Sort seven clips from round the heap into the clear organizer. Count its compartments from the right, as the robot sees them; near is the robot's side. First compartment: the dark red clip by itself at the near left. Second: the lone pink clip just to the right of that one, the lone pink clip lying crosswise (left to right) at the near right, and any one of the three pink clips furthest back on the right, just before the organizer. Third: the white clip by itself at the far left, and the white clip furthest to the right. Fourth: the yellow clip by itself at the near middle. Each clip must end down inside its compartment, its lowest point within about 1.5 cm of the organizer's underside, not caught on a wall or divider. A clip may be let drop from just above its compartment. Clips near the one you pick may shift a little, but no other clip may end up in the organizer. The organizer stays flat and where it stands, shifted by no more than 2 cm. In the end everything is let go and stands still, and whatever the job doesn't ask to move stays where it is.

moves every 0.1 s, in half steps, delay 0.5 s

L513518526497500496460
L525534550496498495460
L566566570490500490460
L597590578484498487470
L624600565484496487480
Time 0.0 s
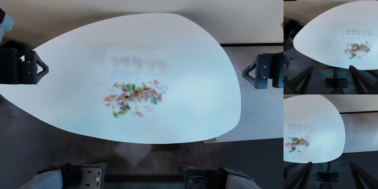C570 R573584295498590544600503500092 L428583298502589545600499497092

L634598555488492489494
L637596536490490490500
L640594524491488491500
L639598505490488492500
L639600492491488495500
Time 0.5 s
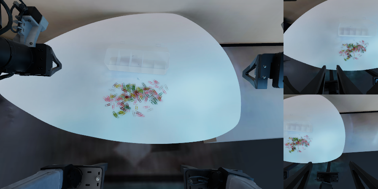C570 R573584295498590544600503500092 L441594306510593536599492491026

L632604474490488497500
L627606464488486500500
L602608460488486505500
L581610460488486509500
L532600467485488515500
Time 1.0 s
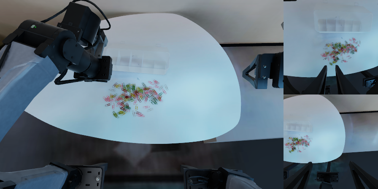C570 R573584295498590544600503500092 L472615308517596524598486488023

L497588476482490520500
L481554489489492517500
L480530496493492512500
L482512499497494510500
L484510500498496508500
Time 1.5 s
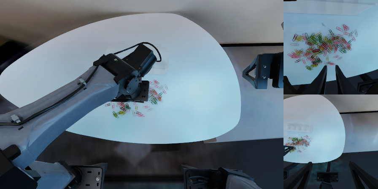C570 R573584295498590544600503500092 L495635298515598514598486489023

L484510500498496508500
L484510500500496509500
L484508500500496509500
L484510500498496508500
L485510499498496508500
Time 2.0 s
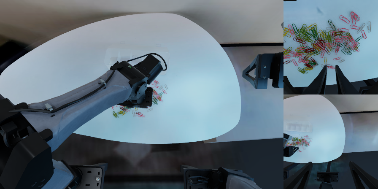C570 R573584295498590544600503500092 L497645295510599507599491492023

L485510499498496508500
L485510499498496508500
L485510499498496508500
L485508499498498508500
L485508499498498508500
L488506500499498506500
L488504500
L491504500
L475532491492498511500
L459558482481500517500
L459564480481500517500
L465554481482500515500
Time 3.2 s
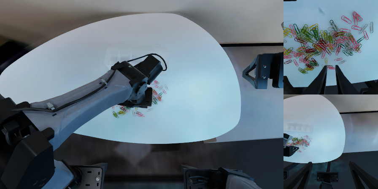C570 R573584295498590544600503500092 L496645295508599507599492493023

L478540486487502511500
L484534487490504510500
L495522493493504505500
L506510497496504498500
L505510496
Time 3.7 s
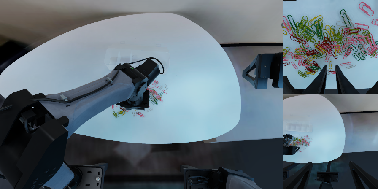C570 R573584295498590544600503500092 L492652293502600500600498495023

L505510496
L503510495
L503510495
L503510495
L503510495
L503510495
L503510495
L503510495
L503510495
L503510495
L503510495
L503510495
L501514494496502503477
L499516493495502502477
L509468516509504491492
L521416541524506481493
L520384584536516476493
L518352626548524471493
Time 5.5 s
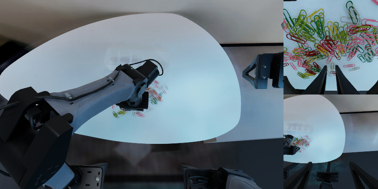C570 R573584295498590544600503500092 L492653293501600499600499495023

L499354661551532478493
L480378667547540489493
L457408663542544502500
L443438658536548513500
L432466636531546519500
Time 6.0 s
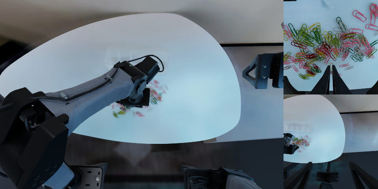C570 R573584295498590544600503500092 L494651296505600503600496491008

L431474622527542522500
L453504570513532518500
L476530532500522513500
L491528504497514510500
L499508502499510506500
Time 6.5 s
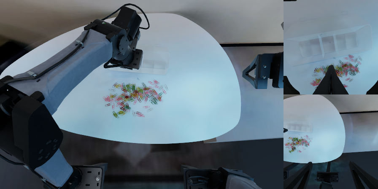C570 R573584295498590544600503500092 L489631331517594529596491472000

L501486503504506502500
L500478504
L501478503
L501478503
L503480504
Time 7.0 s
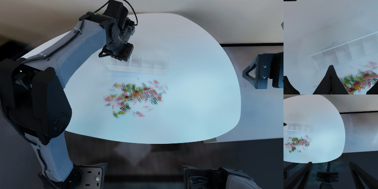C570 R573584295498590544600503500092 L479637345513595530590501457000

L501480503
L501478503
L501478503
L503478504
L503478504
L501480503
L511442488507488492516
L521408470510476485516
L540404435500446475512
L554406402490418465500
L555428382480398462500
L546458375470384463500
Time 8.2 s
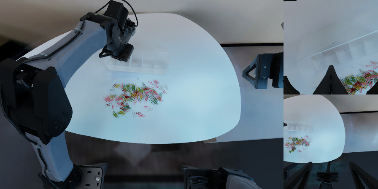C570 R573584295498590544600503500092 L479638344513595529589502455002

L530494375462376470500
L522516375458372477500
L509542391459384491500
L499558406461400504500
L489552446473432508500
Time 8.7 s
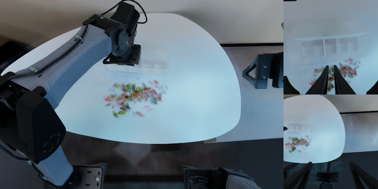C570 R573584295498590544600503500092 L489630331516595528598487488015

L482556474480458512500
L480540487485476510500
L483516489493486508500
L487496491497490505500
L488490493500492504500
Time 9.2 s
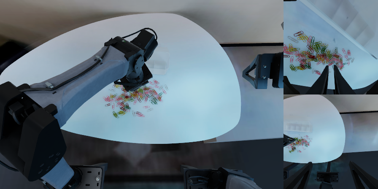C570 R573584295498590544600503500092 L496640311511599512585485551015

L488490493500494504500
L488490493500494504500
L488490493500496504500
L488490493500496504500
L488490493500496504500
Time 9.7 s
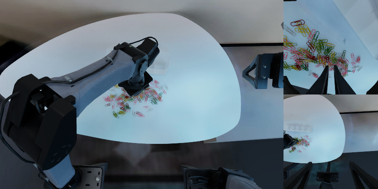C570 R573584295498590544600503500092 L495647309506600505579492561015

L488490493500496504500
L488490493500496504500
L488490493500496504500
L488490493
L489490494
L491490495
L496490498
L498490499
L498490499
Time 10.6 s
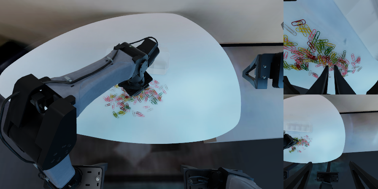C570 R573584295498590544600503500092 L495647309506600505578492562015

L500490500
L499512477495498504500
L497534455488494509500
L497530460489494508500
L504516475494498503500
L505504491
L502500496
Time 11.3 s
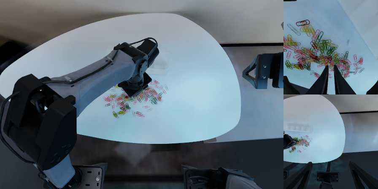C570 R573584295498590544600503500092 L494647308504600504577495563015

L509500500500502496500
L514498503501506494500
L514498503501506494500
L514498503501506494500
L514498503501506494500
